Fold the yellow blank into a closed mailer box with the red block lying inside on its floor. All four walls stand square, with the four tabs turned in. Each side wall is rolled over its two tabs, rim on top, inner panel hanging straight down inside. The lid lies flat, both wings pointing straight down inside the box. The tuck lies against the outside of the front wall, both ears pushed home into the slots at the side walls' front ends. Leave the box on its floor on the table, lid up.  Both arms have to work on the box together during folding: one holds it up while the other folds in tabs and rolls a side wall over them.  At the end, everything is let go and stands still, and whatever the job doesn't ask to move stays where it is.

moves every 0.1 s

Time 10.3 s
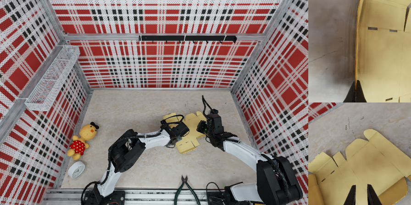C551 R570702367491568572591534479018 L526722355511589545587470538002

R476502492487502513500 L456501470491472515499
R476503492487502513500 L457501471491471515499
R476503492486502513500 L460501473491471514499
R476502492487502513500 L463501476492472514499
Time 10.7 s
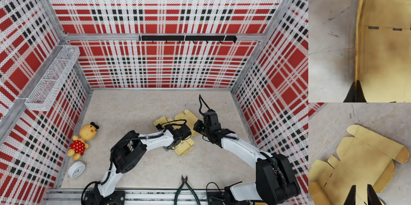C551 R563702366482574565586543474018 L519721348491592538578483560002

R483501494490502509500 L469501481494478511499
R484501494490501509500 L470501482494480510499
R485501495491501508500 L471500482494481509499
R484500496491501508500 L473500483494482509499
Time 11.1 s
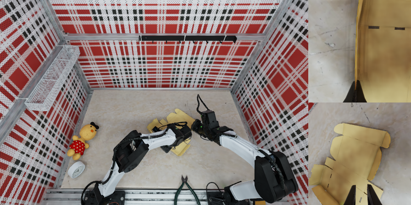C551 R558703364476577559582548470018 L514722345480593531567490574002

R488499497493501506500 L478500485495486508499
R489499497494501505500 L479501485494488507499
R490499497494501505500 L480501485494488507499
R488499497494501505500 L479501484493488507499
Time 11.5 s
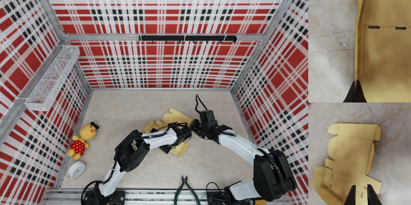C551 R555703363472579555579551467018 L512721343475593527559493580002

R488499498494501505500 L479501484493488508499
R489498498495501505500 L479501484493488508499
R492498499496500504500 L480501486494491507499
R495498500497500502500 L481501488494493506499
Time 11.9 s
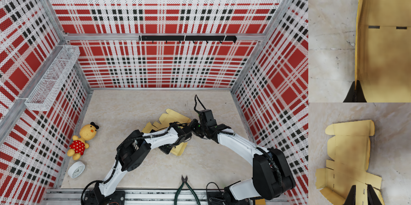C551 R553703362469580552577553465018 L511721341471593522553496584002

R496498501 L482501489495495506499
R497498501 L483500490495496506499
R498498501 L483500491496497506499
R498498501 L484500491496497506499
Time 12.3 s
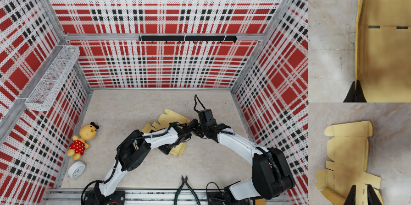C551 R552703362469580551577553464018 L510721340469593520552499585002

R498498501 L486500493497497505499
L490501495498498503499
L493501497
L495501498
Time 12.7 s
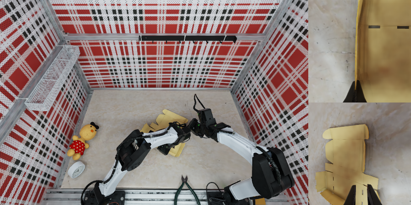C551 R552702362469580551577553464018 L508721339467593518550501586002

L495501498
L495501498
L495501498
L495501498499500502517
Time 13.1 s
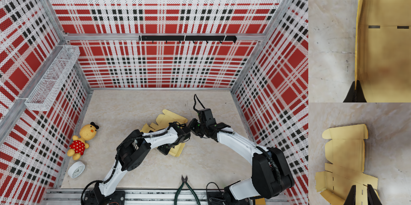C551 R552702362469580551577553464018 L508721339467593518550501587004

L495501498499500502517
L497500499499500501513
L502499502
L504499502
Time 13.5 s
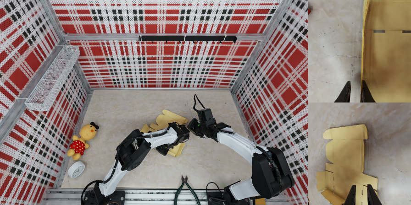C551 R552702362469580551577553464018 L505722338464592516549504587018

L504499502
L504488502
L504478502
L504468503
L504461502
L490467497499509497540
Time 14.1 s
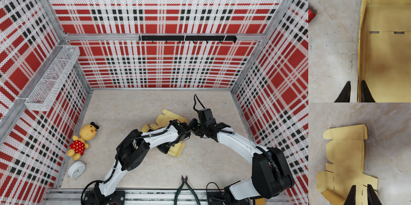C551 R552702362469580551577553464018 L506717339464592516550504586028

L476475492497516495540
L466481489496522493523
L470485494497526490500
L477489498498528488500
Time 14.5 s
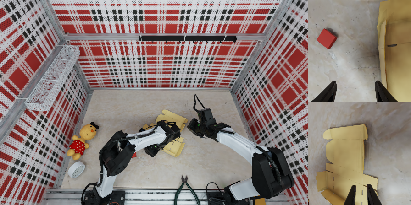C551 R552702362469580551577553464018 L492713333467593514564511576060

L480492498497530487500
L480493499497531487500
L480493499498531487500
L482493499498530488500
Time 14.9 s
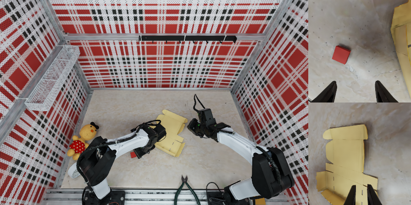C551 R552702362469580551577553464018 L480712330478597513581510557060

L487493500499527489500
L492493502500524490500
L500494504502518491500
L501494504502516492500
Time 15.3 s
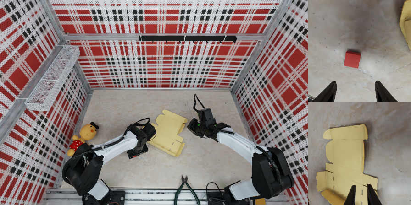C551 R552702362469580551577553464018 L474712328486598511591508540060

L501494504503514493500
L498494504503512493500
L499493504503511493500
L500492505503510493500
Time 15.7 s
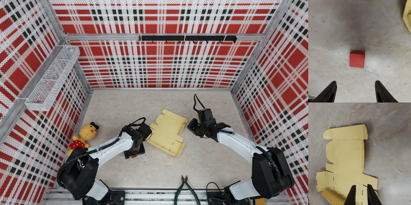C551 R552702362469580551577553464018 L470712327490599510595507532060

L501493505503509494500
L500494505504509494500
L501494505504508494500
L504493506505506494500
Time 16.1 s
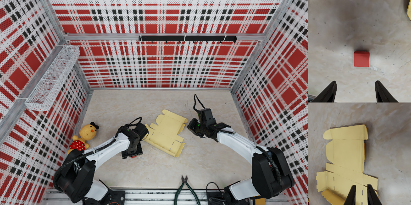C551 R552702363469580551577553464018 L468712326492599508597506526060

L507493508505504495500
L508494508505503495500
L507494508505502495500
L507494508505502496500
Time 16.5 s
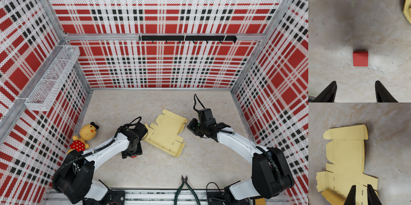C551 R552702363469580551577553464018 L469712326494599509597504523060

L506494507505501496500
L504496505504501497500
L503498503
hold
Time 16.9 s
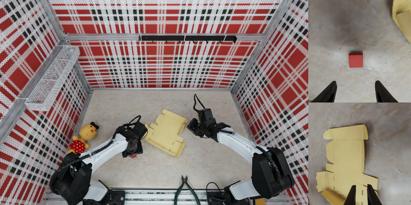C551 R552702363469580551577553464018 L470710328497599513597500523060

hold
hold
hold
L498512501499499501500
L497521503499498501500
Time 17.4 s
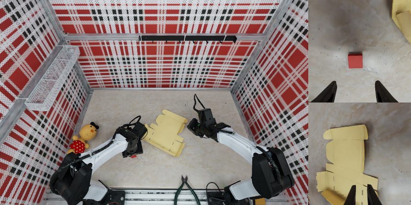C551 R552702363469580551577553464018 L470712328498599513597499523060

L497520503
L497521506500497500500
L499519508
L498520507500497500500
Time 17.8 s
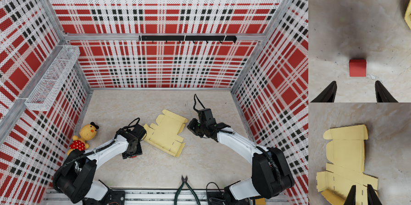C551 R552702363469580551577553464018 L469718329497599513597500525060

L499518506
L500515505
L501513503
L500512502
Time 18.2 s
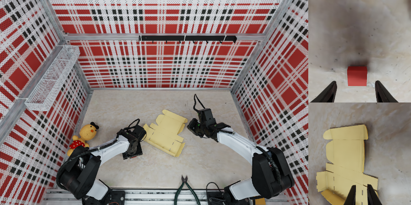C551 R552702363469580551577553464018 L468722329497599513597500526060

L500513501
L500513501
L500512501
L500509501
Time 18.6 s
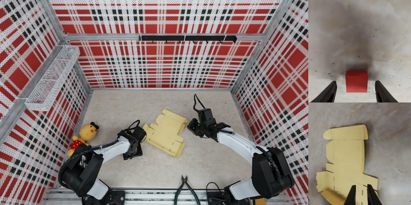C551 R552702363469580551577553464018 L469724330497599513597499526060

L500506501
L499504500
L499504500
L499504499
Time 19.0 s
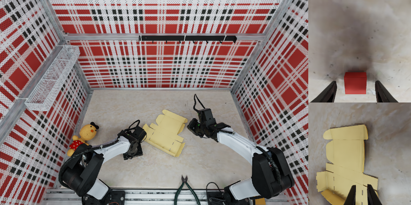C551 R552702363469580551577553464018 L469725330497599514597499526060

L499504499
L498503499
L499502500
hold
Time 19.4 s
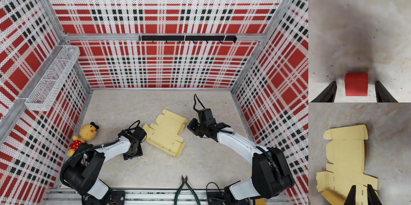C551 R552702363469580551577553464018 L468726330497599512597500526060

hold
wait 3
L500503500
L500506500
L500506500
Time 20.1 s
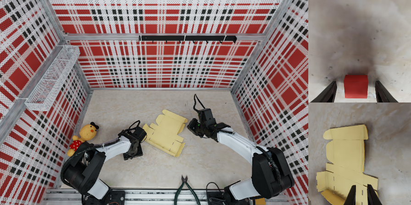C551 R552702363469580551577553464018 L469726330497599512597500526060

L500508499
L500500500
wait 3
L500499500
hold
L500499500500500500460
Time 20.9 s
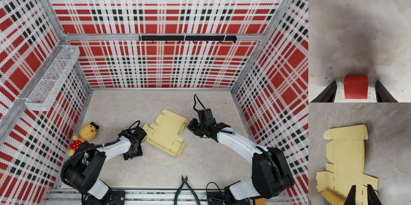C551 R552702363469580551577553464018 L469726330497599512597500526051

L500499500500500500460
L500499500500500500460
L500499500500500500472
L500499500500500500472
